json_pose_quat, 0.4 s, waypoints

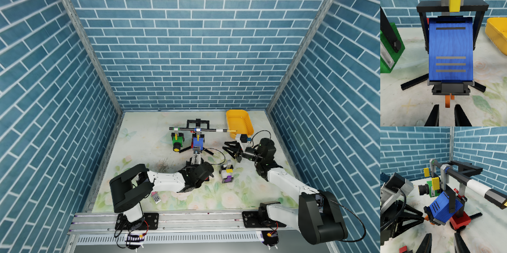R 292 -131 210, 44 89 -11, 90 -45 0, 27. L 287 12 110, 91 -9 -40, -8 -100 4, 20. Camera -127 61 877, 64 -2 -77, -2 -100 1
{"right": {"position": [0.292, -0.131, 0.210], "rotation": [0.351, -0.632, -0.392, -0.569], "gripper": 0.027}, "left": {"position": [0.287, 0.012, 0.110], "rotation": [0.041, 0.836, -0.024, 0.547], "gripper": 0.020}}

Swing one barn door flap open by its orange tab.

{"right": {"rotation": [0.351, -0.632, -0.393, -0.568]}, "left": {"position": [0.301, 0.010, 0.101], "rotation": [0.044, 0.835, -0.024, 0.548], "gripper": 0.019}}
